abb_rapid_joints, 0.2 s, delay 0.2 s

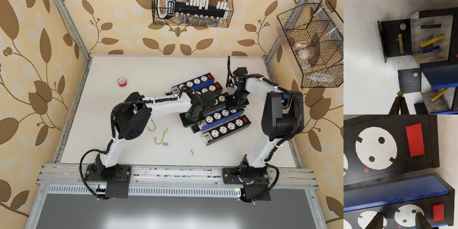R joints 4 101 68 -51 -1 -9, 331 -278 59, 9 2 -100, 23 -97 0, 40. L joints -59 123 98 -57 -5 -79, 242 -70 57, 13 -7 -99, 33 -94 11, 4. Camera -184 17 884, 50 1 -87, 2 -100 0
T_ROB_R: MoveAbsJ [4.3,101.3,67.7,-51.1,-0.6,-8.7], vmax, fine, tool0;
T_ROB_R: g_MoveTo 39.9;
T_ROB_L: MoveAbsJ [-59.2,123.4,98.3,-56.7,-4.7,-78.6], vmax, fine, tool0;
T_ROB_L: g_MoveTo 3.5;

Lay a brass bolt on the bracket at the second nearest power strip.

T_ROB_R: MoveAbsJ [4.3,101.9,67.2,-50.7,-0.6,-8.6], vmax, fine, tool0;
T_ROB_R: g_MoveTo 39.6;
T_ROB_L: MoveAbsJ [-61.0,126.2,98.4,-51.4,-5.2,-84.8], vmax, fine, tool0;
T_ROB_L: g_MoveTo 0.0;
